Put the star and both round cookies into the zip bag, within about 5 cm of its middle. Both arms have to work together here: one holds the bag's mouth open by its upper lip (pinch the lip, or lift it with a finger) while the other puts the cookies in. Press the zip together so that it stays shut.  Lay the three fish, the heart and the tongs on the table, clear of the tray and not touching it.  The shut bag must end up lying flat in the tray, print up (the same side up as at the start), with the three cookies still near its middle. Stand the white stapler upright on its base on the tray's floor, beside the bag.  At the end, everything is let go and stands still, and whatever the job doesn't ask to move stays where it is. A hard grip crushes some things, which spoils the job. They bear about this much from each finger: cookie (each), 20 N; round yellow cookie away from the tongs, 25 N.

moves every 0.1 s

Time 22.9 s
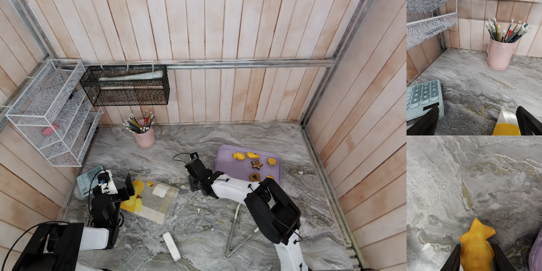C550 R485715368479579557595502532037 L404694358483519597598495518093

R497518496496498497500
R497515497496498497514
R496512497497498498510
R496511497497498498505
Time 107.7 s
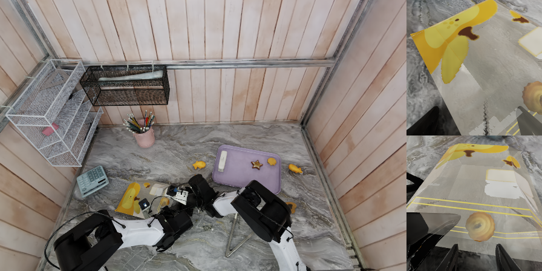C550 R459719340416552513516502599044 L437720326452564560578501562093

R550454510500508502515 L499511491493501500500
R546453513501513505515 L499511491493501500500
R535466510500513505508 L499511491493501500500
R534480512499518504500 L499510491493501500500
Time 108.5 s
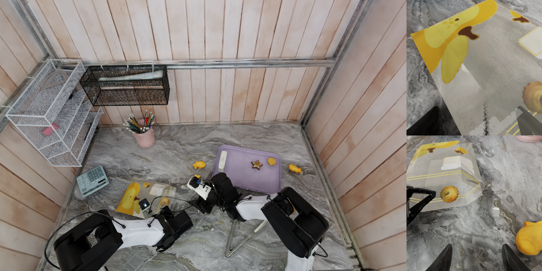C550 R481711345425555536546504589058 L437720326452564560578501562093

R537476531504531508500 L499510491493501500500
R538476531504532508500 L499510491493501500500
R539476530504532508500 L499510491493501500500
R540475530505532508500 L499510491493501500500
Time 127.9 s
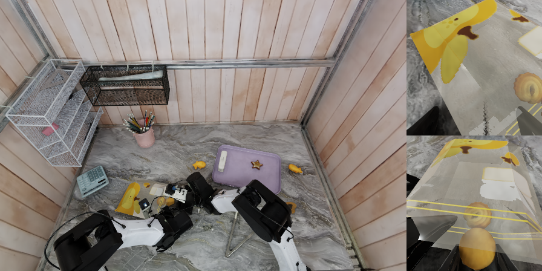C550 R456719341417555511515502599040 L437720326452564560578501562093

R491501505 L499510491493501500500
R493501505 L499510491493500500500
R491501505 L499511491493500500500
R494502504 L499510491493501500500
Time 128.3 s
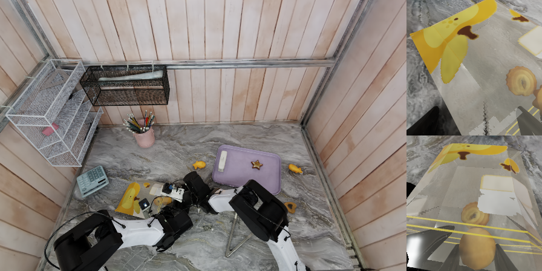C550 R453719342417555512515502599040 L437720326452564560578501562093

R494502503 L499510491493500500500
R494502503 L499511491493500500500
R493502504 L499510491493501500500
R495503503 L499510491493501500500
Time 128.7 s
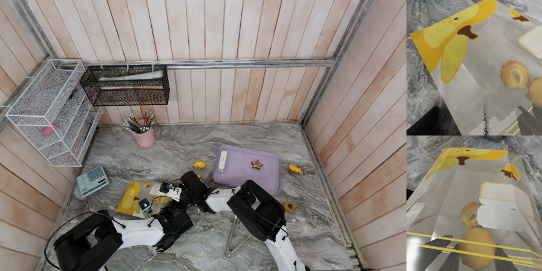C550 R451719342417554512515501599040 L437720326452564560578501562093

R498503502499501498514 L499511491493500500500
R501503502499501498507 L499510491493500500500
R501503501 L499510491493500500500
R500503500 L499511491493501500500
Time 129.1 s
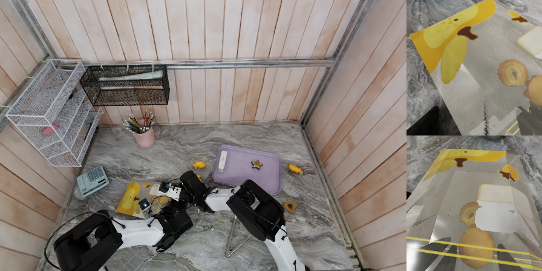C550 R450719343417555512516502599047 L437720326452564560578501562093

R501503501 L499511491493501500500
R500503501 L499510491493501500500
R501502500 L499510491493501500500
R501502500 L499510492493501500500
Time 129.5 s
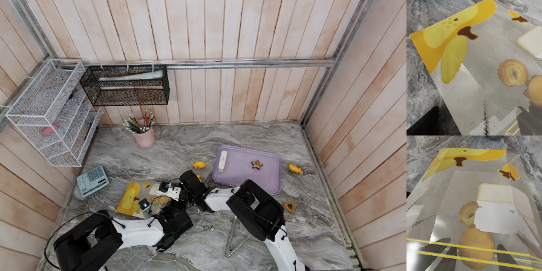C550 R450719343418555512516502599047 L437720326452564560578501562093

R501502500 L499510492493501500500
R501502500 L499510491493501500500
R501502500 L499510491493501500500
L499510491493501500500
L499510492493501500500
L499510491493501500500
L499510491493501500500
L499510491493501500500
L499510491493501500500
L499510492493501500500
L499510491493501500500
L499510492493501500500
R509500499 L499510492493501500500
R517498497 L499510491493501500500
R528495496 L499510491493501500500
R537491494 L499510491493501500500
R545477497 L499510491493501500500
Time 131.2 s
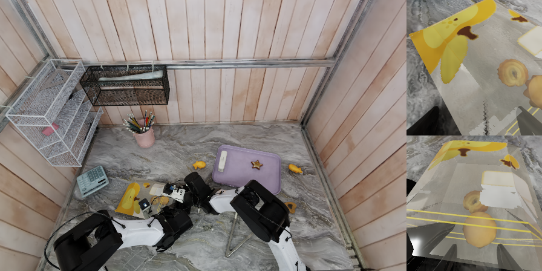C550 R457719341418556512516502599047 L437720326452564560578501562093

R548461501 L499510491493501500500
R547456506501501501500 L499510492493501500500
R541454509503501504500 L499510491493501500500
R539462508503500504500 L499510491493501500500
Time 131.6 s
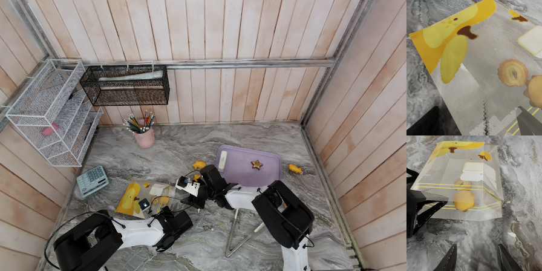C550 R470711344420558516521501598047 L437720326452564560578501562093

R541477508502501503500 L499510492493501500500
R542484510501502503500 L499510491493501500500
R542485512502502504500 L499510492493501500500
R527483508503500505500 L499510492493501500500
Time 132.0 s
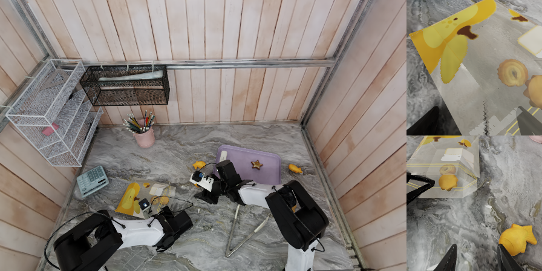C550 R486710350422559521527501596047 L437720326452564560578501562093

R526481508504500505500 L499510491493501500500
R529480510505501505500 L499510491493501500500
R536481512505502505500 L499510491493501500500
R529481510504502505500 L499510492493500500500
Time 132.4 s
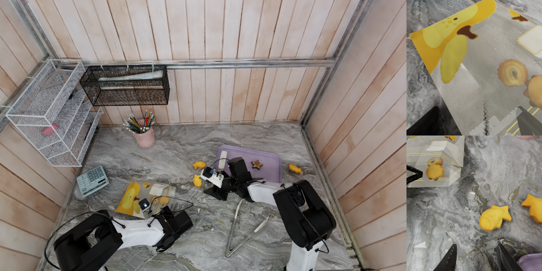C550 R496710355423559526532500595047 L437720326452564560578501562093

R528481510504502505500 L499510491493501500500
R529482509505501505500 L499510492493501500500
R535482511505502505500 L499510492493501500500
R528482508504501504500 L499510491493501500500
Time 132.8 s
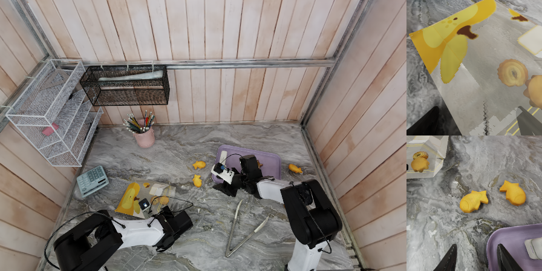C550 R507710360425558532538498593047 L437720326452564560578501562093

R528482509505501504500 L499510491493501500500
R529481509505501504500 L499510491493501500500
R534480513506502505500 L499510491493500500500
R527480511505501505500 L499510492493501500500
